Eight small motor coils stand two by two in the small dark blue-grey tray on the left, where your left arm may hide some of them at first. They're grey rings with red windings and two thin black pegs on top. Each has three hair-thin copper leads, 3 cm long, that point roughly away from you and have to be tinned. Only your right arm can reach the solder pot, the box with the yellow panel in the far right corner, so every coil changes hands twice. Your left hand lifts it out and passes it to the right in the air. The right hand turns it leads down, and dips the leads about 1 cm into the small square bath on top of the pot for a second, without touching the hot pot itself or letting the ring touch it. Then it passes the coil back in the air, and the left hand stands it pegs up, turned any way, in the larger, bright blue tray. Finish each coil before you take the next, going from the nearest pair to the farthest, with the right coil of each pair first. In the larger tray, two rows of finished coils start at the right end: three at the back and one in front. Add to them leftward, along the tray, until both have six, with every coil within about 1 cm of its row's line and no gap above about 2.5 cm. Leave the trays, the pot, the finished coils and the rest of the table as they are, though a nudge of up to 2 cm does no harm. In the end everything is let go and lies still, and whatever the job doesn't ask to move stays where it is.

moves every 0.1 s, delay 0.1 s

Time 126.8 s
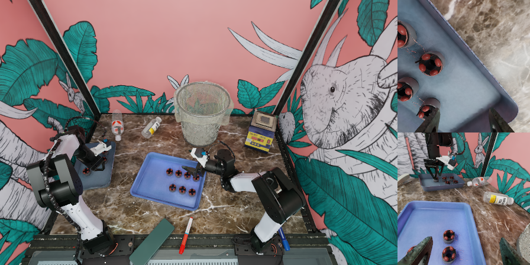C551 R489688359408516536534488593080 L382711359507599508585498448054

R487493499502494500500 L470501497498497500500
R492497498500496499500 L476502498
R493498498 L478503498499498500500
R494497498 L480503498
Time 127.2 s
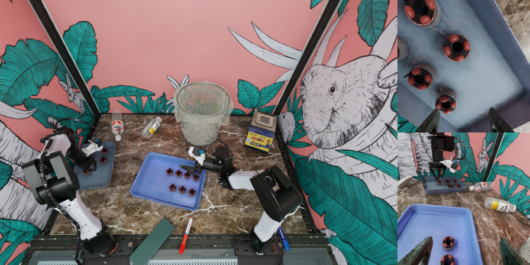C551 R486686359407514533531486594080 L373712359506600508587499451054

R494496499 L483501499
R494496499 L484500501
R495496499 L485499501500499500500
R497498499 L485499501
